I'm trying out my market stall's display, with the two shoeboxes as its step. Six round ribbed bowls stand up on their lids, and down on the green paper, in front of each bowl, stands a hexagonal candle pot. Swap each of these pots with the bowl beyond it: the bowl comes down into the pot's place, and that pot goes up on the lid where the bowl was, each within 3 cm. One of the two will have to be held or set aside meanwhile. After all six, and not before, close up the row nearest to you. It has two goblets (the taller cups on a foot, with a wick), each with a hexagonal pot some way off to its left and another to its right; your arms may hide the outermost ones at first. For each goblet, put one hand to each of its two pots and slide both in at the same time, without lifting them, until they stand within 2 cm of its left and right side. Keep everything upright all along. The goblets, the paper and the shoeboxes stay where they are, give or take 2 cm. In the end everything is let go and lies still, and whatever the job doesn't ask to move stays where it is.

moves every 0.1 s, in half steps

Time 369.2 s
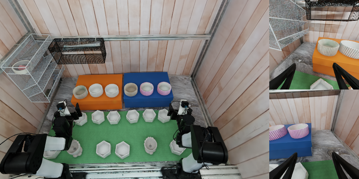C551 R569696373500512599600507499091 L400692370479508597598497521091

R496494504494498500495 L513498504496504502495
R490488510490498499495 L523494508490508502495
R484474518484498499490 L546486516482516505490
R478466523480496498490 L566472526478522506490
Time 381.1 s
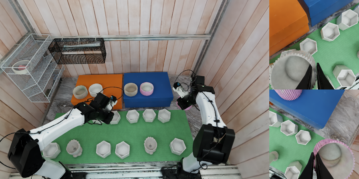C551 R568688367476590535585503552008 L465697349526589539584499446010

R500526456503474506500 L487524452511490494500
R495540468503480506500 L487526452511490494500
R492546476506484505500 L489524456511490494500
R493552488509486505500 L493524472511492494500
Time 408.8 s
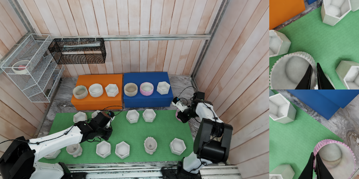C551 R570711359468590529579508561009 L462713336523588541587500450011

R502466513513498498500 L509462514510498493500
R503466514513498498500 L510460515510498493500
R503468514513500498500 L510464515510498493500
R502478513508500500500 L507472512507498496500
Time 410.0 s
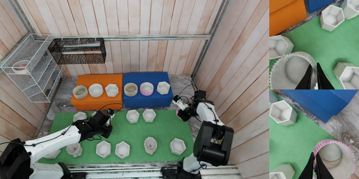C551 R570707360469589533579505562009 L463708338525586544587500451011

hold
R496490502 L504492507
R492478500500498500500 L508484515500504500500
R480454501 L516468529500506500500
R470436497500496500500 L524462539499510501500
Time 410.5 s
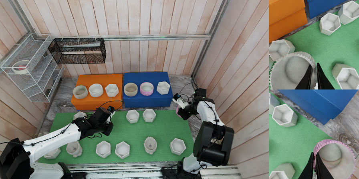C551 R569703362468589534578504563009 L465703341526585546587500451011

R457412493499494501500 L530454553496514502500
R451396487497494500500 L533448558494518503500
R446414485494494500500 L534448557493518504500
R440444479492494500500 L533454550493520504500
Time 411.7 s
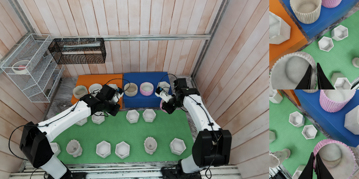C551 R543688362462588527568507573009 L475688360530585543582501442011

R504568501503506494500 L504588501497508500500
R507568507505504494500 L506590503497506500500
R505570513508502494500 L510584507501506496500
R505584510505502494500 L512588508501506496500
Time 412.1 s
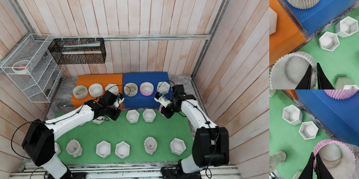C551 R543700361462588527569507572009 L474702359529586541581501442011

R504592507503502494500 L509594505500506497500
R505596510504502493500 L509592505500506497500
R505584510505502494500 L509578505501506496500
R505572510505502494500 L506568505501506496500
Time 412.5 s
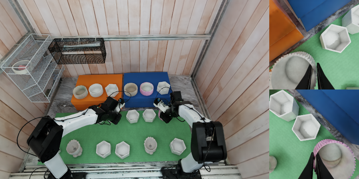C551 R542713360462589526569508572009 L474714359528587541581501442011

R506552511505502494500 L506554505501506496500
R505544510505502494500 L506546503501506496500
R506538503503502494500 L503540500498506496500
R506536497500502494500 L501540496497506497500
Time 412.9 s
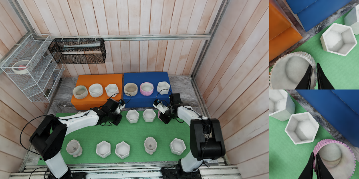C551 R542717362462588529569505572009 L475717360530585543581501442011

R505530494500502494500 L500536494496506499500
R505526494497502494500 L498534493496506499500
R507524493497502494500 L498530490494506500500
R505522491497502494500 L498530490494504500500
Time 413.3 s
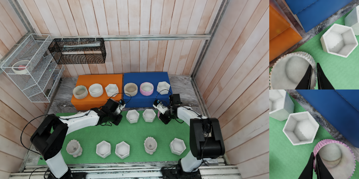C551 R542718363462588530569505572009 L475718361530585543581501442011

R505520491497502494522 L495530490496504502520
R505520491497502494522 L495530490496504502520
R505520489494502495514 L497528489494504500512
R505518486493502496500 L497524489493504502500
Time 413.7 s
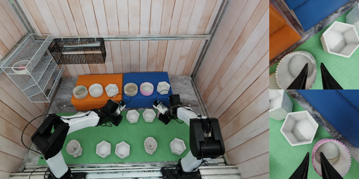C551 R543720363464588531569503572030 L475720361531585542580500441029

R504514490494502497500 L497514492
R503508491 L497506494
R505492491 L493492490
R509478487 L490480485
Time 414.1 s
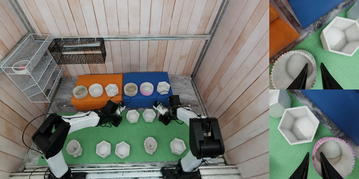C551 R543721361465589529570504572030 L475722360531586540580499440029

R518450481 L481452477
R523422478 L474424470
R514404497 L463402484
R500398514506496503500 L455400501500502500500
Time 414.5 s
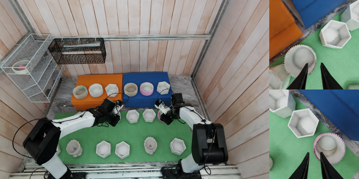C551 R545712360465589529570504571030 L471713357532586541580499440029

R476400538503492503500 L443402532497506503500
R458400548502490504500 L439396553496508504500
R441400560500488506500 L437388561496512504500
R436404563497490506500 L437394559493516504500
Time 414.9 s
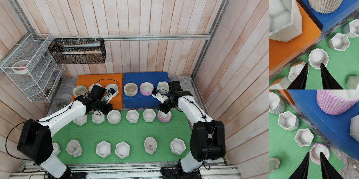C551 R538696371463587532566501575030 L461695370532585543580500440029

R433414566495492506500 L432418555488518507500
R430418569495492506500 L429436552483520509500
R438438557495494506500 L438456540483518509500
R452456543493494504500 L453468524485518508500
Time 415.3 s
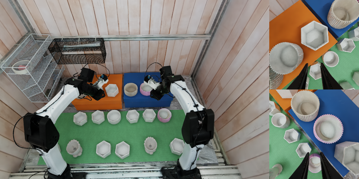C551 R527684385460586531562501578030 L449684384531586540577502437029

R465470525493496504500 L468480508485516505500
R472474521494496503500 L479482502487514502500
R479478513 L483484501490510502500
R479482513 L486488500492508500500
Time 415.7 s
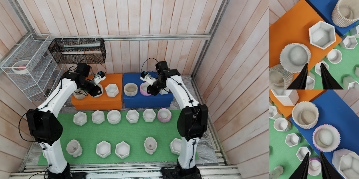C551 R523682389459586529561503579030 L444682387531588535574501433029

R482486510 L489490500494508500500
R483490512499498504500 L490492502494506500500
R485490513 L490492502496506499500
R486488515 L493488504496504499500
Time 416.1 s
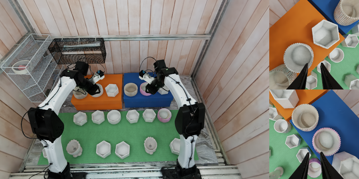C551 R521682391459587528561504579030 L442682389531589533573500431029

R483486515502496504500 L493488504
R483486512 L493488504
R488486507 L497490497
R492488503 L500492494
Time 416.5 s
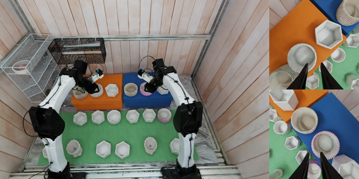C551 R519682393458587528560504580030 L440682391531589533572500431029

R494488500 L504490493
R494486500 L504490493
R494486500 L505490494
R493486502 L505490494
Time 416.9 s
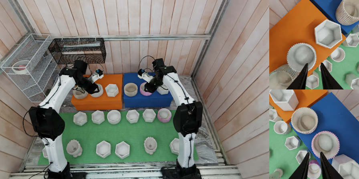C551 R519681393458587528560504580030 L440682391532589532572500431029

R494488500 L504490496
R494494500 L504494496
L503500497
hold
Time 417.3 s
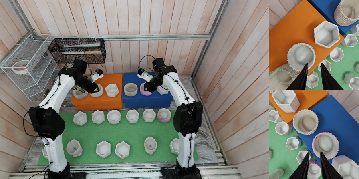C551 R519680393457586528560504580030 L441681390532589532572499430029

hold
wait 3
R494510503 L503508503
R490518505 L504520507
R480534509 L507536512
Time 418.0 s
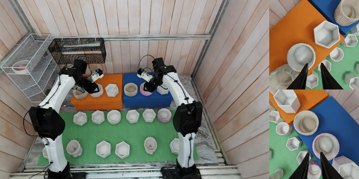C551 R518680394456585528559504581030 L441681390533589532572499430029

R474550514 L513554518
R476558516 L515558519
R479556519 L516554521
R488544519 L515540519
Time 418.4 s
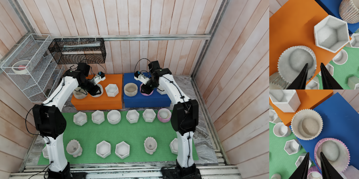C551 R513687395456586526558505581030 L442689392533590530571498430029

R492534517504504498500 L512530517
R496524513504504498500 L507520512
R500518508 L504516507
R503512506501504499495 L504514504500498500495
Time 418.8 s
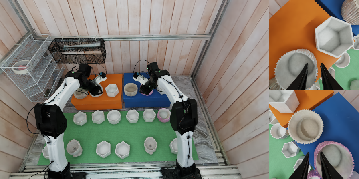C551 R512689396455585527558505581030 L443691394533589532571498430029

R504512504500504497495 L501514501499500501495
R506514503498504496490 L503514500499500501490
R506512503498504496490 L503512500499500501490
R504510501500504497490 L503510500500500500490
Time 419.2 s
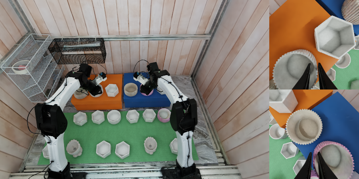C551 R512690397456585528559504581016 L444692394533589531571498430015

R503508500500502497491 L500506500500498500491
R501504499501500499493 L499504501500498500493
R500496500500500500495 L499498501500498500495
R500496500500500500495 L497498500500498500495
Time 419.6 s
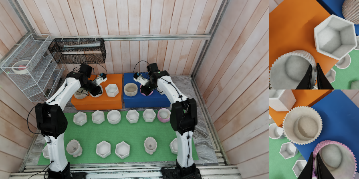C551 R513692397457586528560504580010 L444692394533589531571498430009

R500496500500500500495 L497498500501500501495
R500496500500500500505 L497498500501500501505
R500488497 L497490497
R500480494 L497484494
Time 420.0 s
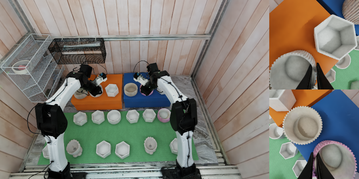C551 R513692397457586528560504580010 L444692394533589531571498430009

R501466487 L497470489
R499454483 L497458483
R501444482 L498446479
R501434484506500503500 L498436476
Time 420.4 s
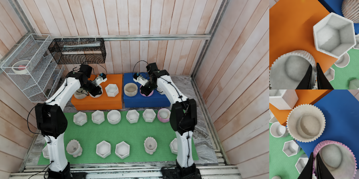C551 R512691394458587525560506580010 L444692393533590529571497430009

R501438490509500503500 L499438480
R501442496510500504500 L500440489508500500500
R501446499511500505500 L500442494510500498500
R500444500511500505500 L500442497511500500500
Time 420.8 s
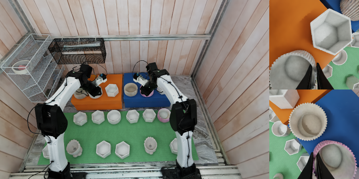C551 R513690393459588523560507580010 L443692391532591526571495430009

R501444501513500504500 L500440500513500498500
R499444501513500504500 L500442500513500498500
R500448503513500504500 L501446501513500498500
R500462503510500504500 L500460500510500498500
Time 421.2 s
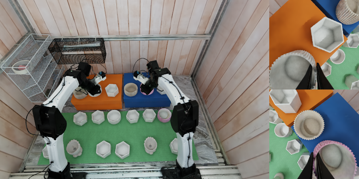C551 R513684393458586527560504580010 L443686391533590530571498430009

R499486501 L500480500
R499504501
R499512501 L500512503
R499512501 L500512503
R499512501 L500512503
R499512501 L500512503
R499512501 L500512503
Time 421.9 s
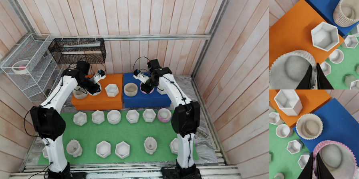C551 R513682393457585529560503580010 L444683390533589532571499430009

R499512501 L500512503
R500512500 L500512503
R500512500 L500510503
R500510500 L500510503
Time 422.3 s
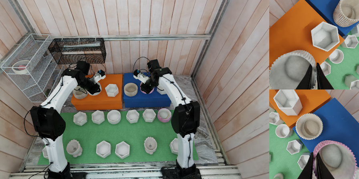C551 R513682393457585529560503580010 L444683391533589532571499430009

R500508500 L500510503
R500508500 L500506503
R500508500
R500506500
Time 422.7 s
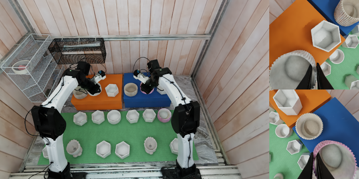C551 R513682393457586529560503580010 L444684391533589531571498430009

R500504500
hold
hold
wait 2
R500486500 L500484500
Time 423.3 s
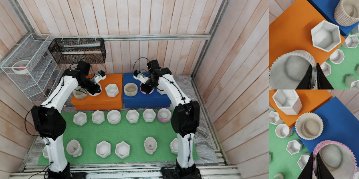C551 R513683393457586528560503580010 L444684391533589531571498430009

R501472499 L500470497
R505456486500496500500 L499456483
R510444471501492501500 L497452465
R521460446500486500500 L494472434
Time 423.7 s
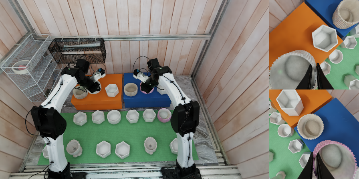C551 R512681392456586526558505581010 L444681391533589532571499430009

R529472420503480500500 L494480410
R530470427504482501500 L494476415
R533468430509480503500 L498476424
R529472437513478504500 L496488434508500500500
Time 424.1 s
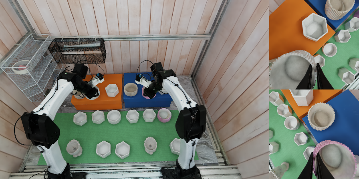C551 R516682382455587520553507585010 L443680380533590529571497430009

R533490418510474501500 L495510421
R524484440511480502500 L497502442
R522480444513478504500 L498500443507498498500
R525484441514476505500 L495504441508498497500
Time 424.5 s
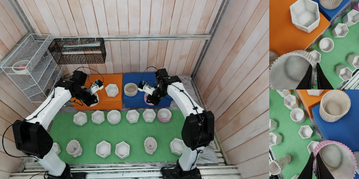C551 R520684371453587516544508589010 L443683369532590528571497429009

R531494423510474504500 L493516420507498498500
R525488438509480503500 L495506438507498498500
R522494441510478504500 L500510445507498498500
R523508437510478504500 L498522446507498498500
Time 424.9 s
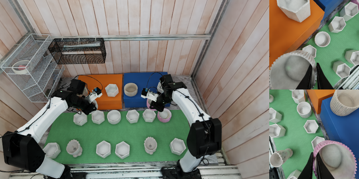C551 R525687360451586512535507594010 L442688357533590529571497430009

R529526423506476503500 L496540431
R521512443507480501500 L495528446
R517512450510480504500 L496524452507498498500
R518520448510480504500 L496530452510498498500
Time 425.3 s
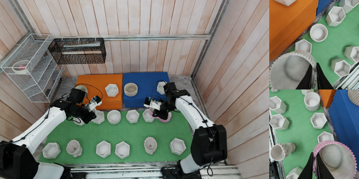C551 R528693351450586508527506596010 L441694348533590529571497430009

R523536434507478504500 L495544435507498498500
R517522450507482504500 L496532449
R514524456507482504500 L497532459506498500500
R516530457510482504500 L496540463507498498500
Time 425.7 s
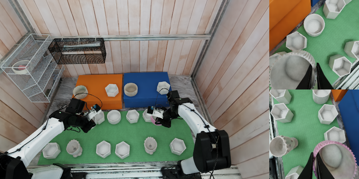C551 R532701343450586504519506598010 L441701339533590530571497429009

R518542448507480504500 L496554452
R513554457506484503500 L495564462
R506560476507486504500 L498570482
R501542490509490505500 L501550499507498498500
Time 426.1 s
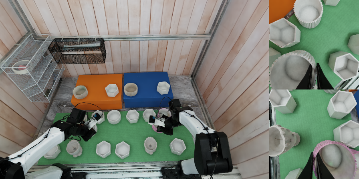C551 R534712336450586501513506599010 L440712332533590528571497430009

R500536500509494505500 L502542504508498500500
R497534506506496505500 L503538508508498500500
R497534500 L500540506
R497530497 L499540501
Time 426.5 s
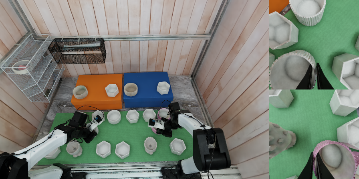C551 R534719336449586503512504599010 L440718332533590530571498430009

R499518499 L499528501
R499512499 L499522501
R498506496 L499514499
R500502492 L497512494
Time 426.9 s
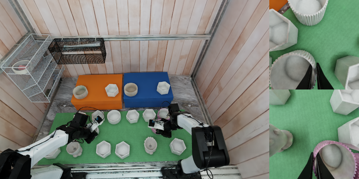C551 R534721337449586504512502599010 L441720334533589532571499430009

R498498490 L496510493
R500496489 L495510490
R500496489497498503521 L495510490499500501521
R500498486496498502521 L495510490497500500521
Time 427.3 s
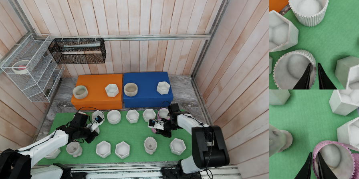C551 R534721338448585505511501599023 L441721334533588533571499430022

R501498487496500502513 L495510490496500502514
R501498487 L497508489
R502500489 L497506489
R501498490 L497506492
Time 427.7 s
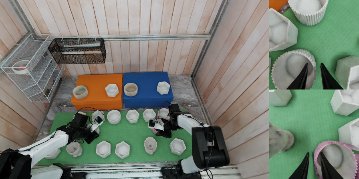C551 R534721337447585503511503599030 L441721333533589532571499430030

R508488494 L493492488
R514476497 L488478486
R525458499 L482456481
R533440503 L480436481
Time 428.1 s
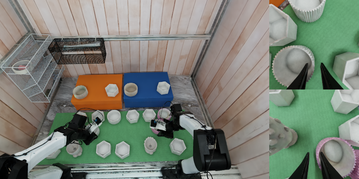C551 R537718335448585503512504599030 L439719331532589531572499430030

R523438519 L484434499
R509446525 L491442516500506500500
R484466543497494500500 L504464542499510499500
R469482559494494500500 L513480562496512499500
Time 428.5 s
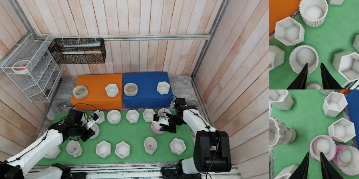C551 R538709341448585505512502599030 L437712334531589532572500430030

R473496549 L516488550497512497500
R469500548 L519486556501512496500
R470498549 L519482559505510494500
R466496556 L522480567505510494500
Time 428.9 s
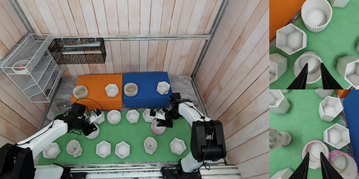C551 R534709348447585501509504599030 L439712341532591528569498428030

R471498555 L519480564507510496500
R477498545 L517480552507508496500
R479500540 L514482543507508496500
R480500536 L513484539505506494500
